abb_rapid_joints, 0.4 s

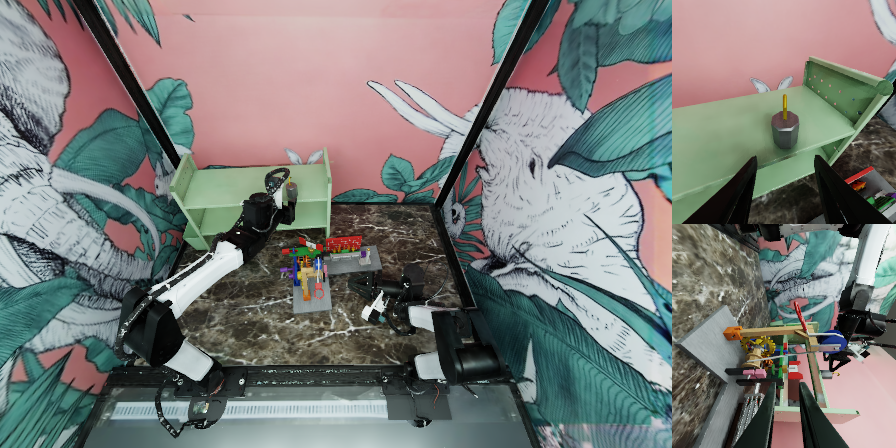R joints 6 82 18 57 -75 -92, 242 -115 166, 15 99 -5, 11 3 99, 21. L joints -28 92 77 0 -14 -3, 468 101 309, 94 -23 -27, -24 -97 -1, 57. Camera -106 -46 891, 63 -2 -77, -1 -100 2
T_ROB_R: MoveAbsJ [5.8,81.9,18.0,56.8,-75.3,-91.8], vmax, fine, tool0;
T_ROB_R: g_MoveTo 21.4;
T_ROB_L: MoveAbsJ [-28.3,91.6,76.7,-0.5,-14.4,-2.7], vmax, fine, tool0;
T_ROB_L: g_MoveTo 57.5;

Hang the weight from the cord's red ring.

T_ROB_R: MoveAbsJ [5.7,81.9,18.0,56.9,-75.3,-91.8], vmax, fine, tool0;
T_ROB_R: g_MoveTo 22.3;
T_ROB_L: MoveAbsJ [-28.1,91.8,77.1,1.8,-13.7,-3.0], vmax, fine, tool0;
T_ROB_L: g_MoveTo 58.0;
